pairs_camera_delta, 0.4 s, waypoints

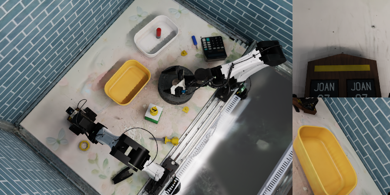R 91 -75 1300, -98 1 22, -12 -87 -47, 94. L -346 104 1402, -56 -25 79, 62 -76 21, 94. Camera 1417, 0 -27 -96

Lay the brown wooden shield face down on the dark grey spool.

R: position x=+0 y=+0 z=+0 | L: position x=+5 y=+8 z=+20 rotation rx=-0.2 ry=+0.2 rz=+0.1
